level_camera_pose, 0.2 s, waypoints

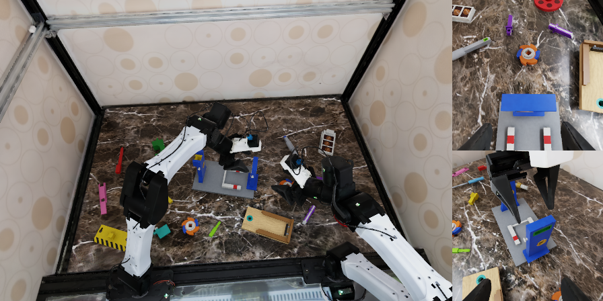R 167 728 364, -68 52 52, 60 0 80, 63. L 66 770 455, 71 70 -10, -15 1 -99, 66. Camera 927, 0 84 54, 100 0 0
R542682341432552552560500580063 L517692364571570490485501401066

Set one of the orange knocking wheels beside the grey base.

R542682341432552551560500580064 L517693363571570488483500401066
